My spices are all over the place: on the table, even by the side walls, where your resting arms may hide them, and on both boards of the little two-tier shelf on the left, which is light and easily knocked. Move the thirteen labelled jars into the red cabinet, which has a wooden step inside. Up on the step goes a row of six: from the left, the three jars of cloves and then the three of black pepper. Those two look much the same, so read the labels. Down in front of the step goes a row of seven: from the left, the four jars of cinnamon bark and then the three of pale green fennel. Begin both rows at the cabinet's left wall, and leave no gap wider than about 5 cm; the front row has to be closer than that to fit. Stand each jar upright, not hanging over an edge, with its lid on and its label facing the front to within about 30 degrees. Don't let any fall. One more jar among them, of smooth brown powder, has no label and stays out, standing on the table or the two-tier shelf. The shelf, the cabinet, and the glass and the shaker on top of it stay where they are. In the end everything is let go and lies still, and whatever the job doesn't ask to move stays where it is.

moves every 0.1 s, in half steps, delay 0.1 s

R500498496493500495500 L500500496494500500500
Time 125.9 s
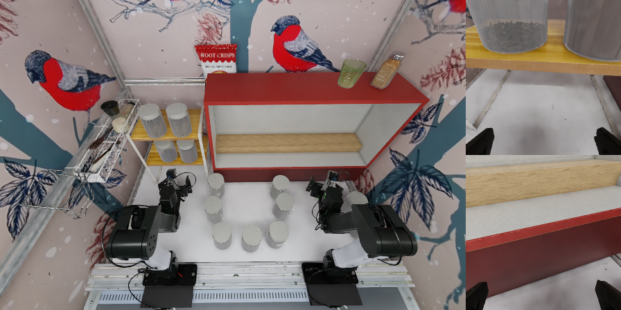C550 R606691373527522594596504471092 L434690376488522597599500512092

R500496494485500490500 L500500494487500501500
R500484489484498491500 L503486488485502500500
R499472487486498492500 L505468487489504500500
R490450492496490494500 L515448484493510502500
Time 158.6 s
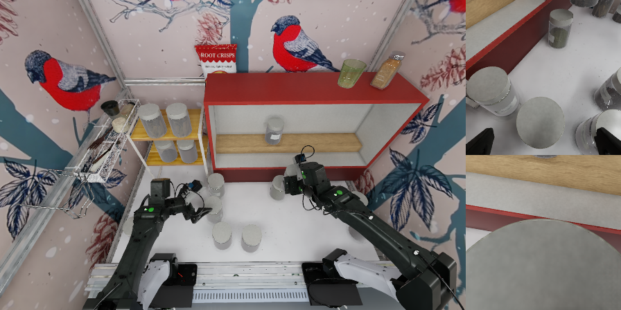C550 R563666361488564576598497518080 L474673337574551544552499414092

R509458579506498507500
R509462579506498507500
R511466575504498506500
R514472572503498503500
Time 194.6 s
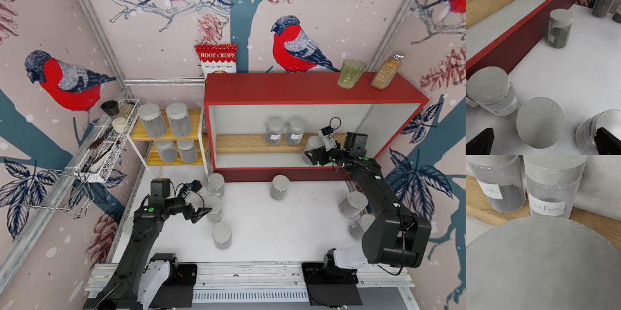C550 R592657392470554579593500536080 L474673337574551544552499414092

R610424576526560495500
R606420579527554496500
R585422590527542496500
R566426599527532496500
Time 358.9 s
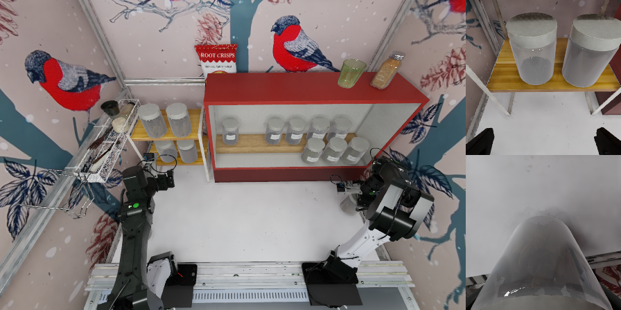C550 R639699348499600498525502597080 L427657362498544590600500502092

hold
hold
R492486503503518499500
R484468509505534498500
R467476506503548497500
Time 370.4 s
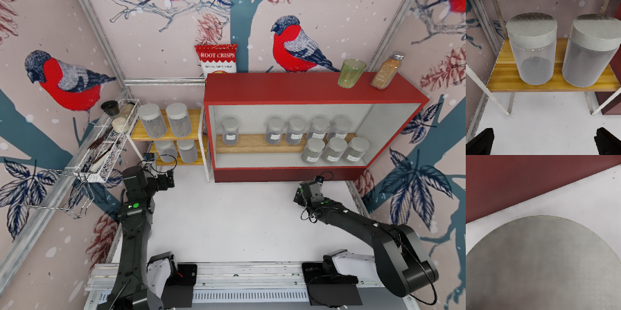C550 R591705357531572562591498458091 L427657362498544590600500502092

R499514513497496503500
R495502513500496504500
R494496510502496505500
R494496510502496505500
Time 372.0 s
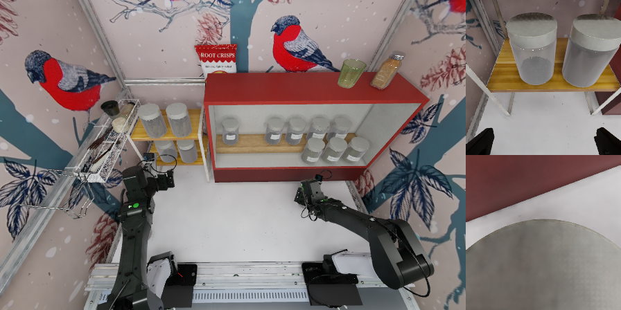C550 R590705359527575561592499461080 L427657362498544590600500502092

R506450500506506496500
R508468497504506495500
R510484496502506494500
R512484498502506494500
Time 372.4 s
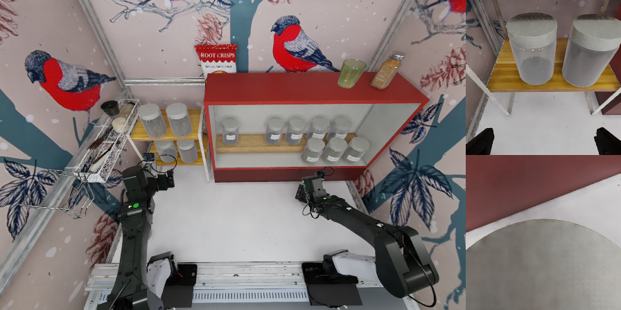C550 R590701359527574561592500461080 L427657362498544590600500502092

R510482502504506495500
R510482502506506496500
R509480504506506496500
R507482505507504498500
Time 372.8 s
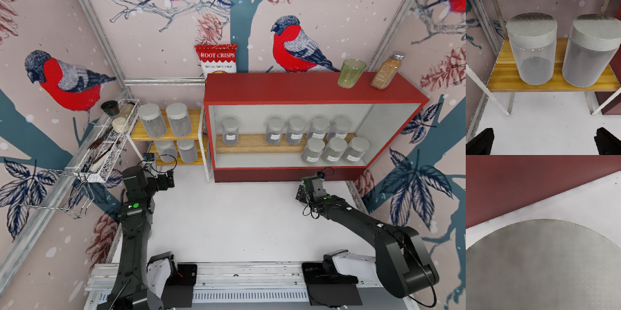C550 R591700358528574561592498460080 L427657362498544590600500502092

R503488503
R501496503
hold
hold
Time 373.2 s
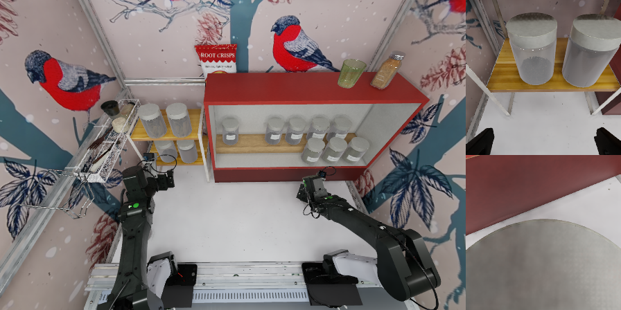C550 R592698359530573562591499459080 L427657362498544590600500502092

hold
R493484502497502497500
R489468500492506493500
R475450509492504493500
R466448515491502494500
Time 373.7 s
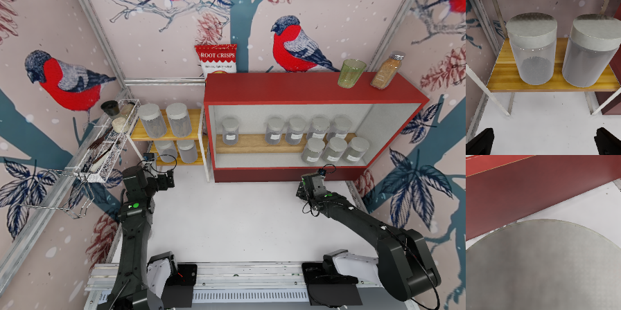C550 R589691361531571563591499458080 L427657362498544590600500502092

R465458512490500494500
R464464509488500493500
R463466511488500493500
R463464513488500493500
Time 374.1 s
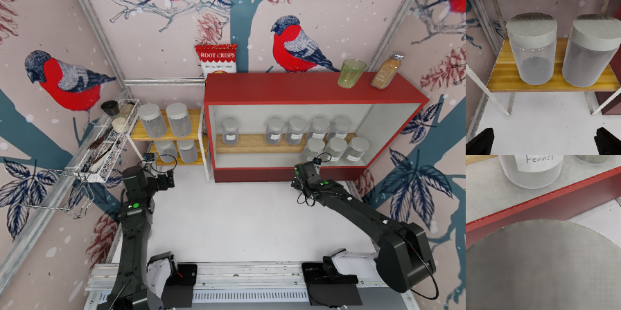C550 R582682366530571564591499459080 L427657362498544590600500502092

R462464515488500493500
R462466515488498493500
R460468519490498494500
R460470521490498494500
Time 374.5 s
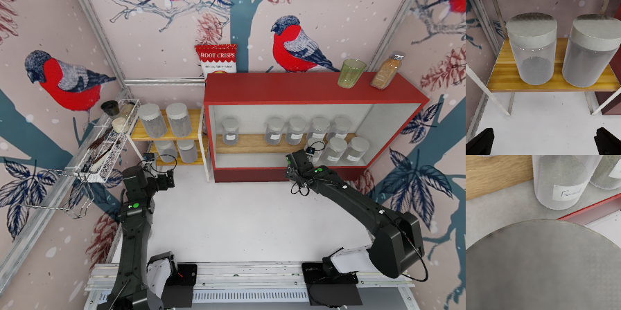C550 R573671372529571565592499461080 L427657362498544590600500502092

R458472531491496494500
R457474539491494494500
R471486551491494494500
R482496562491492494500
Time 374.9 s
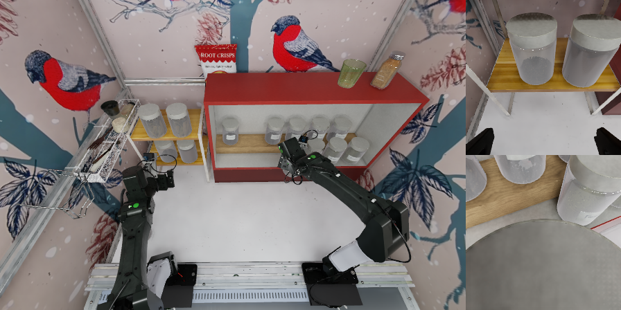C550 R567664379527570566593500462080 L427657362498544590600500502092

R502508570493494497500
R517516576494496498500
R527524578494496500500
R522528575496496500500
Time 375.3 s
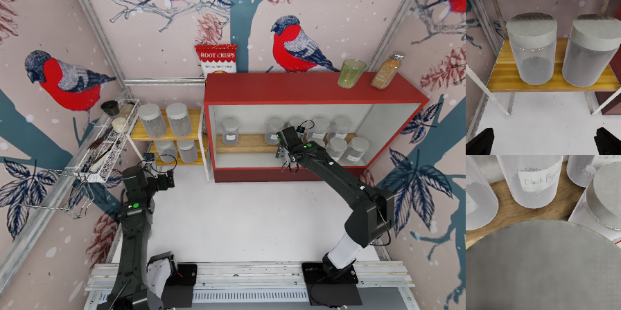C550 R568662391528570566592499461080 L427657362498544590600500502092

R509526559497494501500
R504530549497492501500
R503530542497492501500
R503530540497494501500
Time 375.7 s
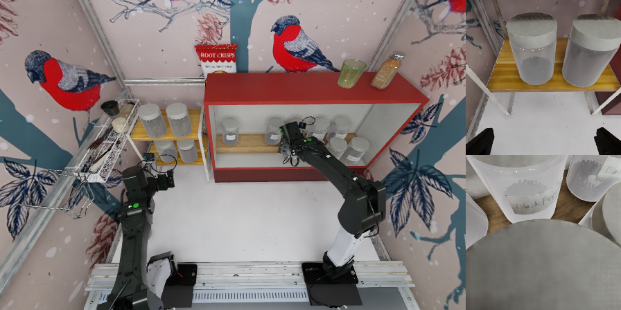C550 R571665398529570565592499461080 L427657362498544590600500502092

R504530538497494501500
R497530525495494502500
R494530515495492502500
R490530509495492502500
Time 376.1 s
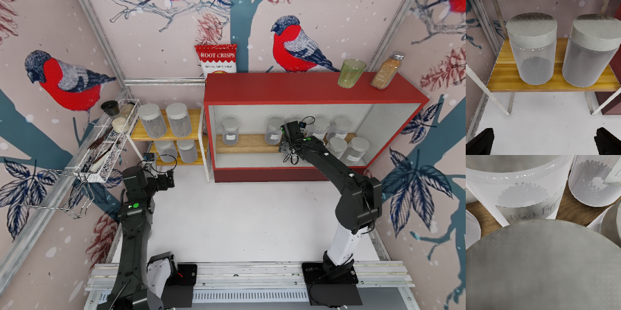C550 R573667401529570565592499460080 L427657362498544590600500502092

R489532506495494502500
R490540503493494502500
R491542501491494501500
R493542502491494501500
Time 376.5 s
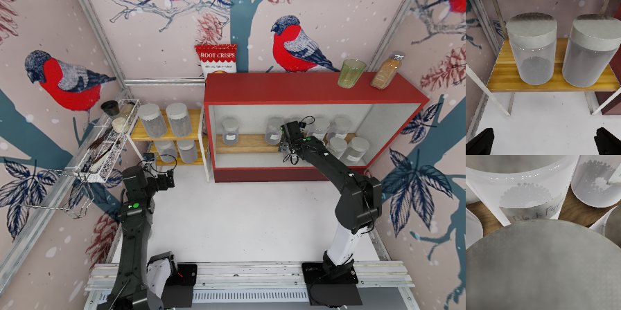C550 R572668402528570565592499461080 L427657362498544590600500502092

R493538502493494502500
R493538502493494502500
R493536502491494501500
R493532502493494502500
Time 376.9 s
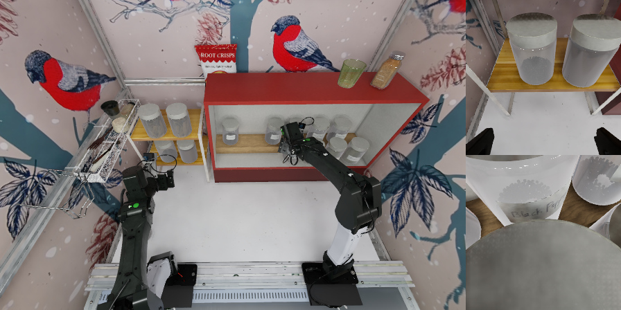C550 R572669402528570565592499461080 L427657362498544590600500502092

R493528502494494500500
R496524500494496500500
R498514499
hold
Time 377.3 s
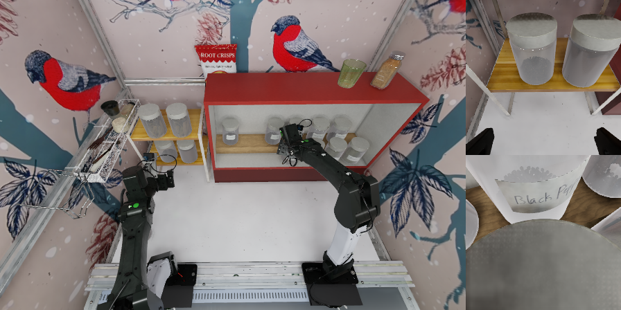C550 R571673402526573564593499464080 L427657362498544590600500502092

hold
R503496499
R503496499
R503496499
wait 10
R503498499500502500514
R503498499500502500512
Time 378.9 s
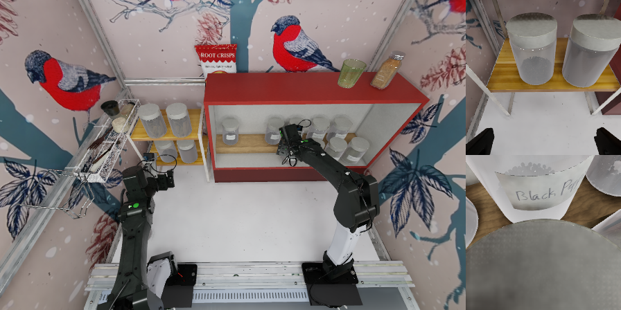C550 R571673402526573564593498464082 L427657362498544590600500502092

R500498500500500500508
hold
R496498499
R496500499
R495476481501502498500 L501496520515506500500
R493452463503502499500 L501494541532512500500
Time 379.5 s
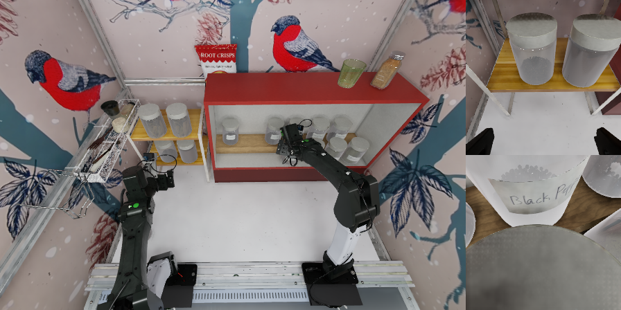C550 R572673402526573563593498463091 L427657362498543590600501502092

R494438457 L491514555542512497500
R489430452506502500500 L485530559546514497500
R492440454504504500500 L482528562550512498500
R496460451499506497500 L483514564556512501500
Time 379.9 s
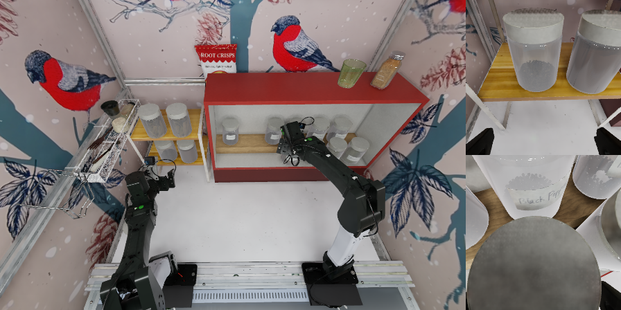C550 R570665397526572565593499464091 L425667369502534594600498499092

R491464447497504497500 L483486575559510502500
R486458443 L481464581563508504500
R474440451506492500500 L489442556553506506500
R467426463514484501500 L495434528543506506500
